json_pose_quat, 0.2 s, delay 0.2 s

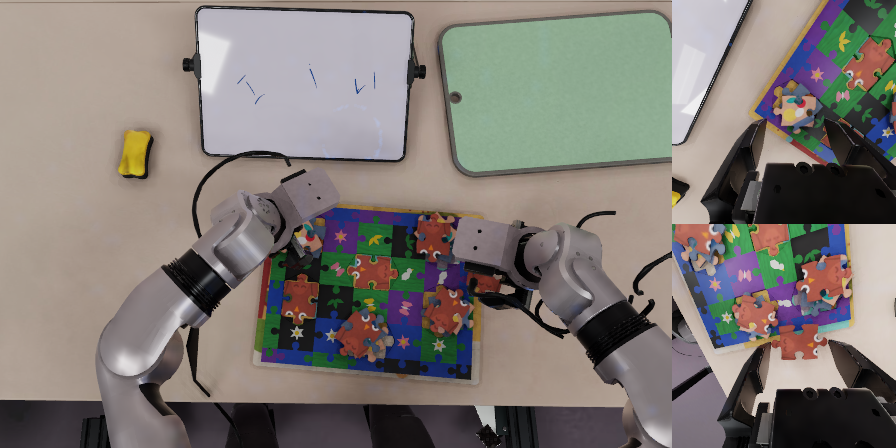R 288 -194 47, 6 29 -96, 96 -28 -2, 67. L 343 59 41, 13 -25 -96, -87 -50 1, 69. Camera 151 -1 859, 24 0 -97, -2 -100 -1
{"right": {"position": [0.288, -0.194, 0.047], "rotation": [0.096, -0.792, -0.592, -0.113], "gripper": 0.067}, "left": {"position": [0.343, 0.059, 0.041], "rotation": [0.076, 0.856, -0.497, 0.120], "gripper": 0.069}}

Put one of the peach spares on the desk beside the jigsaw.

{"right": {"gripper": 0.061}, "left": {"position": [0.345, 0.055, 0.031], "rotation": [0.078, 0.850, -0.506, 0.127], "gripper": 0.068}}
